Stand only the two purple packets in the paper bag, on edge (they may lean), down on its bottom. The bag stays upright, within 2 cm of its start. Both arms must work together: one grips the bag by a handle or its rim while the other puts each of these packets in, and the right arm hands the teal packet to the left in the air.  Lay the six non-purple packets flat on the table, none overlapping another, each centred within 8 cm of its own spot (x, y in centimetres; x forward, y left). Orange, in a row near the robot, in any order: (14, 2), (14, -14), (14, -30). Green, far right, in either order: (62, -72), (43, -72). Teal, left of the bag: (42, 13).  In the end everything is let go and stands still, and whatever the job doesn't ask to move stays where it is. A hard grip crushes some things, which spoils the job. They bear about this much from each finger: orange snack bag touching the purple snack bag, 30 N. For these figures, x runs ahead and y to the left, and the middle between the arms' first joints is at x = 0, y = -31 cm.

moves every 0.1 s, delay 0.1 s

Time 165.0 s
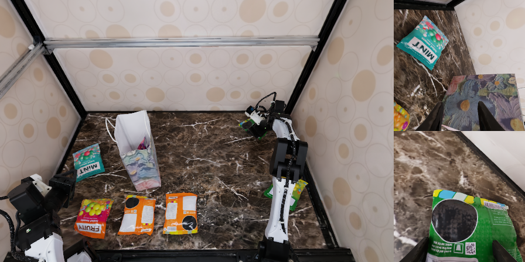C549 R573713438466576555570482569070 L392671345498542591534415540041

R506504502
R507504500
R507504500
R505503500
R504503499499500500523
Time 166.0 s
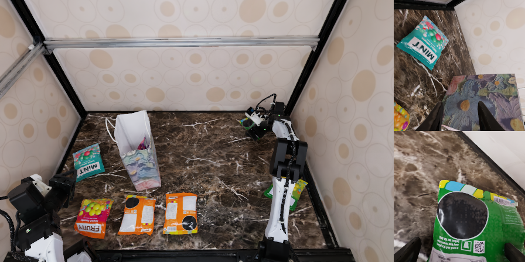C549 R573715439466576556570481569093 L392671345498542591534415540041

R504477494
R507459488
R510440483
R511422481
R506425490506499499500
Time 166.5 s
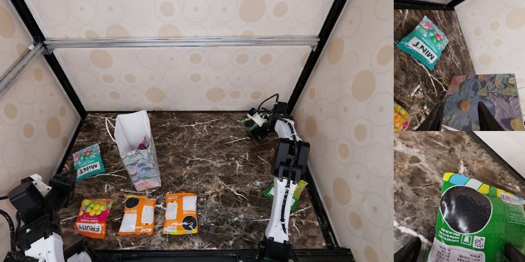C549 R576714434466579551572487568093 L392671345498542591534415540041

R500431500510498498500
R495446504510497498500
R495457506509497499500
R495459507510497499500
R495459509511497498500
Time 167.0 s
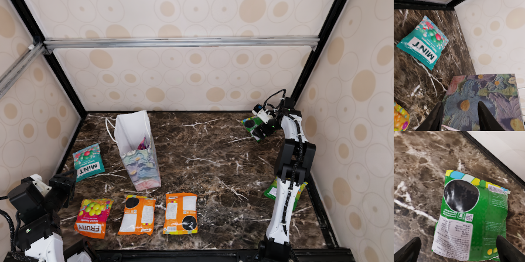C549 R579705431467580549573488567093 L392671345498542591534415540041

R496463508510497499500
R496468508509497499500
R496478507507498500500
R496492503503498500500
R497503501
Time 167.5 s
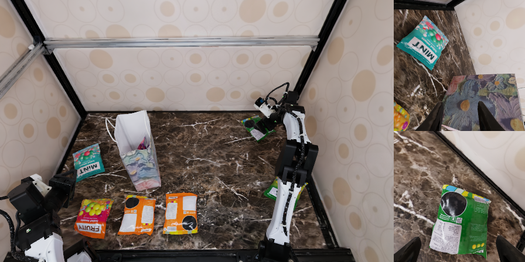C549 R579695433467576556571481568093 L392671345498542591534415540041

R498506501
R499506500
R500506500
R501506500
R501506500
R501506500
R500506500
R500506500
R500506500
R498510506497508503495
R496514511496515505495
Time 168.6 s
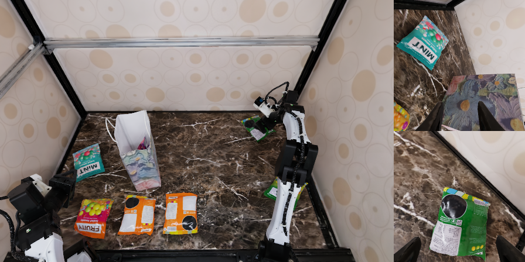C549 R578694434467575557571480568092 L392671345498542591534415540041

R495518516494521506492
R496523517493525507492
R499525518492527507492
R503523519493529507492
R504520520493530507492
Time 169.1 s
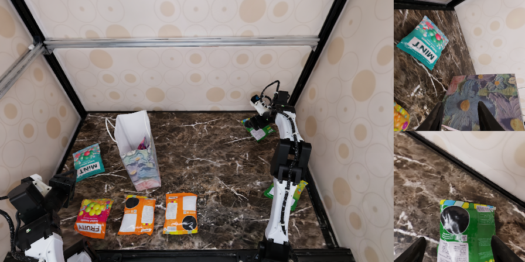C549 R573699439472576558584490553079 L392671345498542591534415540041

R505515522495530506492
R505511520496527505492
R505511517497524504492
R505512512498518502492
R506514509498513501492
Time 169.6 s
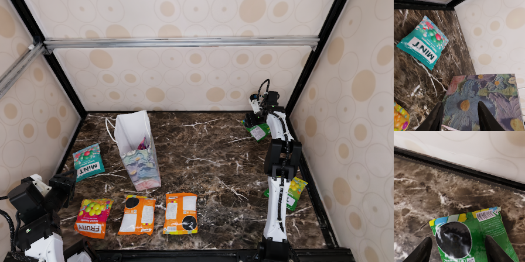C549 R571705445483579559596499529064 L392671345498542591534415540041

R505514508499509500492
R505514509500506499492
R504513509501505498492
R503512509501504498492
R503506508502504498492
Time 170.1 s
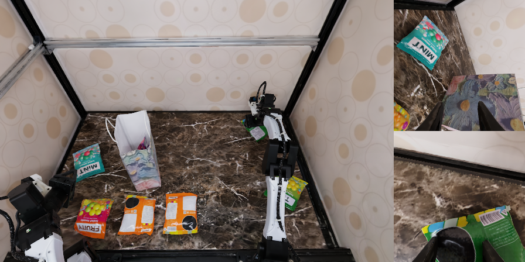C549 R571711447485580558597501523050 L392671345498542591534415540041

R505501506502504498492
R506499504501504498492
R506498502500504498492
R508495501500504498492
R508492499500503499492
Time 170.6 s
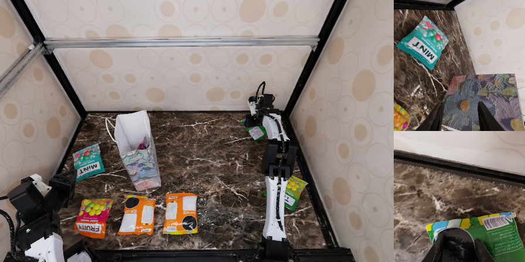C549 R571711448485579559597501523035 L392671345498542591534415540041

R509484495500503499492
R510476491500503499495
R511459483500503499528
R511441475500503499529
R510443480501503498516
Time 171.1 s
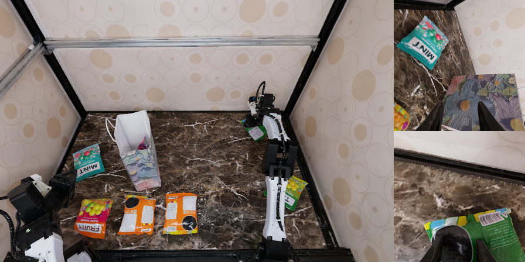C549 R570709446485580558597501523047 L392671345498542591534415540041

R511453488503503498500
R509473492502502499500
R509489494
R509492494
R508491495
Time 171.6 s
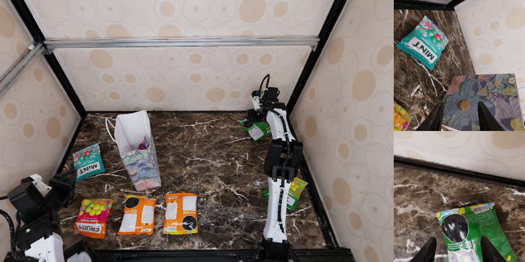C549 R571698443486579559597501522055 L392671345498542591534415540041

R507490496
R504490497
R502489499
R501492500
R501496501
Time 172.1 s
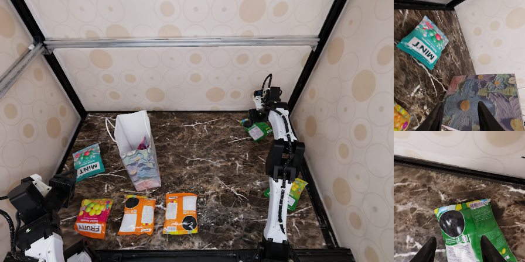C549 R573696442487579559598501521055 L392671345498542591534415540041

hold
R501502501
hold
hold
hold
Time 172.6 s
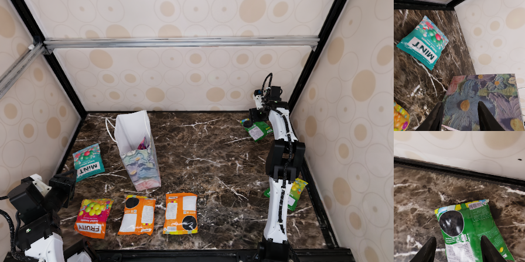C549 R573695442487579560598500521055 L392671345498542591534415540041

R503501486495504501507
R506501471491508503507
R507501463488510504500
R510496458488513505507
R511494458488515505507
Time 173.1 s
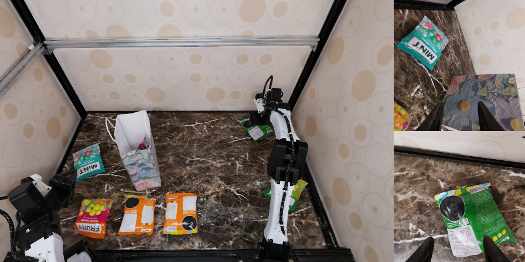C549 R574696434489584553599503516063 L392671345498542591534415540041

R510499458488514505500
R510502456487515505508
R509504453486516504507
R509505454486515504500
R509503453486516503507
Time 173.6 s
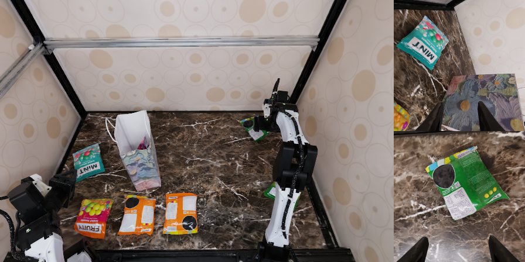C549 R579694418494590543600507499074 L392671345498542591534415540041

R509503452486516503507
R509505451485516503505
R509505450485516503508
R509506449485517502507
R508507447485517502500
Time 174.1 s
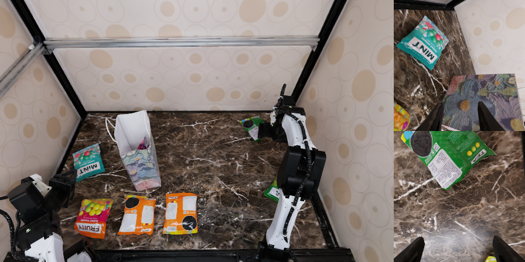C549 R582693402498595530598508481086 L392671345498542591534415540041

R508506446485517501506
R508506447485517501506
R509506446485517500500
R508507445485517500500
R508507444485517499500
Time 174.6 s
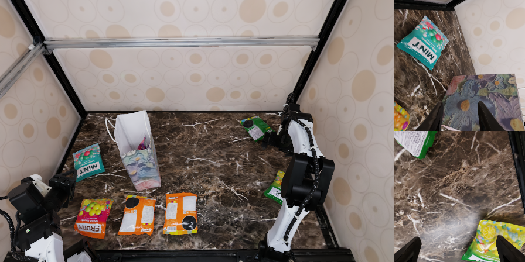C549 R586693384502598517593505463093 L392671345498542591534415540041

R507506447485516499500
R505506459487512500500
R504506464488511500500
R503508466489510500500
R502508466489509500500
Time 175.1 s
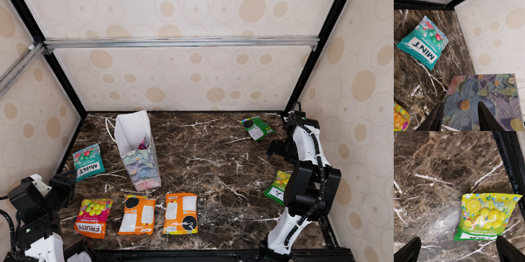C549 R589692370506600507586499449093 L392671345498542591534415540041

R502506469490508500500
R502505474491507499500
R501506476491506500500
R501507478491506500500
R501507478491506500500
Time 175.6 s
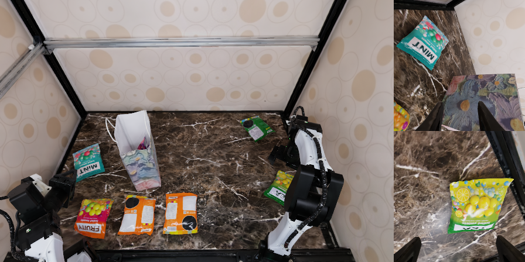C549 R590692364507600501583495444093 L392671345498542591534415540041

R500506478491505500500
R500506478491505500500
R500505481492504501500
R499506484493504501500
R499506486494503501500
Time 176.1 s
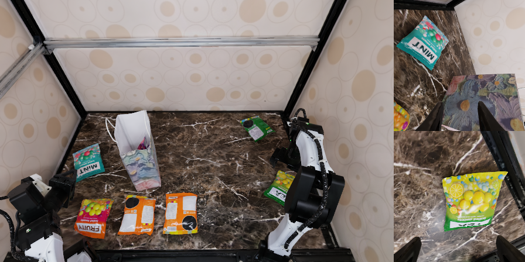C549 R591692361508600499581492441093 L392671345498542591534415540041

R498506487494502501500
R498506488494502501500
R498506489494502501500
R499506490494502501500
R499505492496502501500
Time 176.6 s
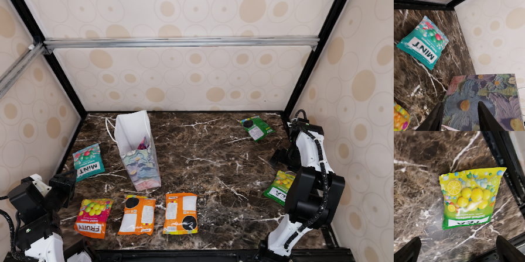C549 R591693359508600496580491440093 L392671345498542591534415540041

R500504495497501501500
R500504498
R500502500
R500502501
R500502502
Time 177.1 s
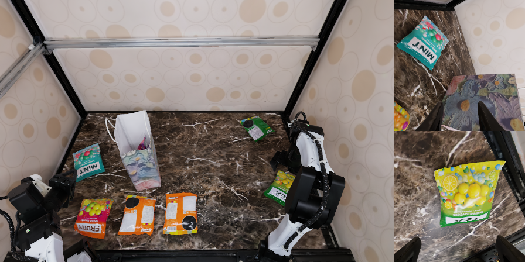C549 R591693357507600493579490440093 L392671345498542591534415540041

R500502502
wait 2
R500499502
R500498502
R500498501
R500499501
R501513502
R502528503501501499500
R502532502
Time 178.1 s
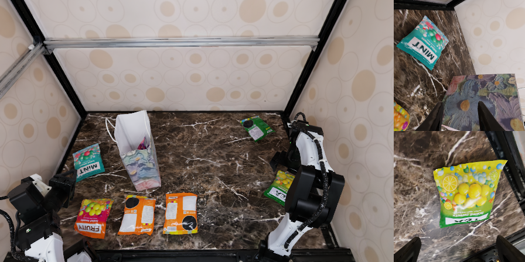C549 R591695357507599493579490440093 L392671345498542591534415540041

R503537503
R505533506502502499500
R505531506502502499500
R504524505
R504521503
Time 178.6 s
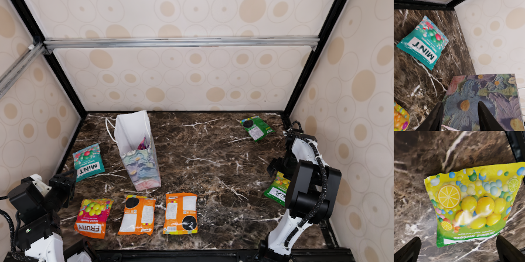C549 R591707357507599491579489439093 L392671345498542591534415540041

R503518502
R503518500
R502516500
R502515499
R502514499
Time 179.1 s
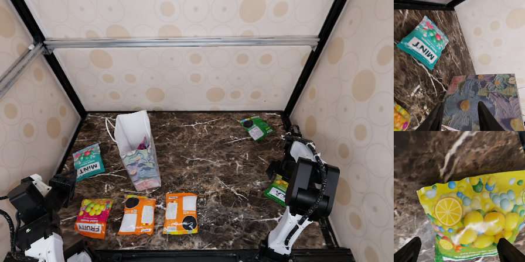C549 R592713358507599492578490438093 L392671345498542591534415540041

R501514498
R501512498500500500495
R501510498500500500495
R500508497500500500492
R500508497499500500492
